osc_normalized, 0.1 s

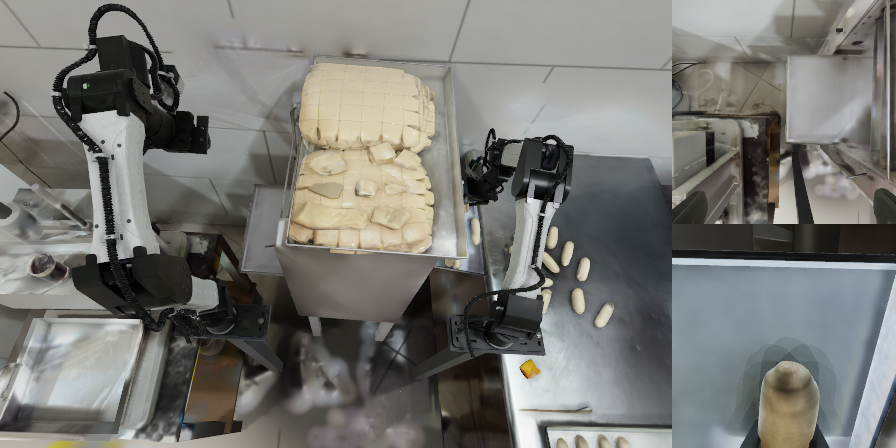R 450 -347 21, -1 27 -96, 1 -96 -27, 22. L 273 363 487, 45 2 -89, 1 -100 -2, 94. Camera -183 43 1047, 46 2 -89, 5 -100 0

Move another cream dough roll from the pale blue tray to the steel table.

[-0.009, -0.012, 0.054, 0.001, 0.005, 0.001, 0.58, 0.000, 0.000, 0.000, 0.000, 0.000, 0.000, -1.00]
